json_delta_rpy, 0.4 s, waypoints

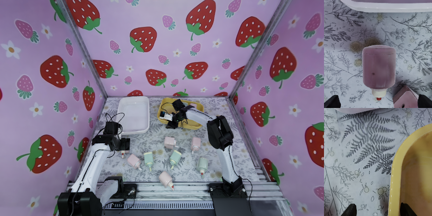R 419 16 57, 11 54 -83, 98 -20 0, 50. L 221 312 127, 33 1 -95, 6 -100 0, 88. Camera -115 57 889, 64 0 -77, 0 -100 -1

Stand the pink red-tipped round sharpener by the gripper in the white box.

{"right": {"position": {"x": -5.6, "y": -6.8, "z": 57.8}, "rotation": {"roll": -0.1, "pitch": 0.3, "yaw": -0.3}}, "left": {"position": {"x": 22.1, "y": -0.2, "z": -46.7}, "rotation": {"roll": 0.0, "pitch": 0.1, "yaw": 0.0}, "grip": 0.99}}
